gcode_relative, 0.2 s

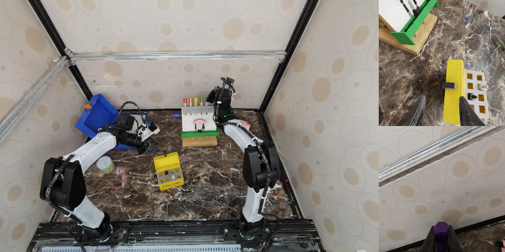R 581 -206 331, 99 -4 -9, -7 -91 -40, 15. L 338 98 179, 13 -77 -63, -92 -33 22, 44. Camera -127 -55 897, 64 -1 -77, -1 -100 0

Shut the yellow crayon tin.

T1 G91 G1 X3.5 Y-4.2 Z-5.7 A-1.1 B-0.3 C-0.8 S0.0
T2 G91 G1 X-0.2 Y1.0 Z-3.6 A-0.6 B2.3 C-0.5 S45.2
